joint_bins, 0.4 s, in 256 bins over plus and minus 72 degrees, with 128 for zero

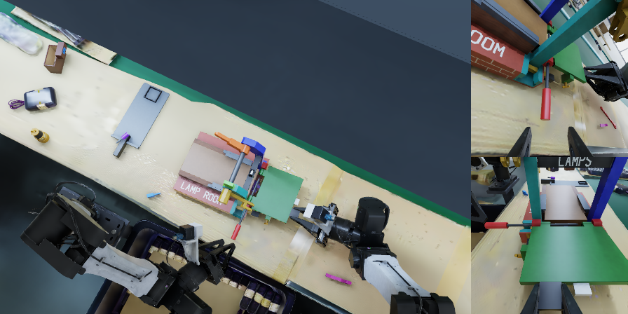R joints 25 104 37 21 -60 -42, 250 -104 63, -6 93 -35, 100 6 0, 22. L joints -99 107 49 -4 -64 -111, 100 20 62, 86 -33 -39, 5 -70 71, 40. Camera 64 -26 1053, 24 12 -96, 45 -89 0

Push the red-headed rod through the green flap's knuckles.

128 128 128 128 128 128 0 128 128 127 130 128 129 108
